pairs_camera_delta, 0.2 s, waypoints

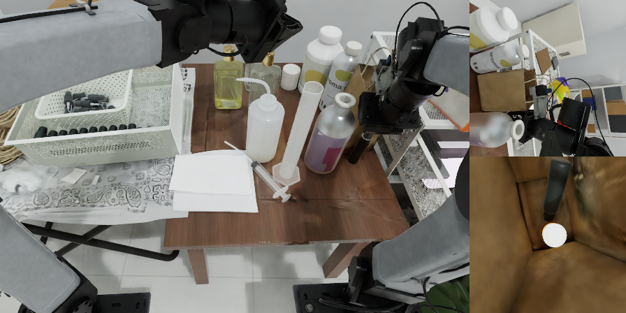R 287 -59 623, 4 30 95, 99 11 -8, 17. L 97 -210 473, 82 -20 54, 40 -46 -79, 0. Camera 554, 2 -62 -78

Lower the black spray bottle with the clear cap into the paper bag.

R: position x=+0 y=+0 z=+0 rotation rx=+0.0 ry=+0.0 rz=-0.1 grip=-8 | L: position x=+0 y=+0 z=+0 rotation rx=-0.1 ry=+0.0 rz=+0.0
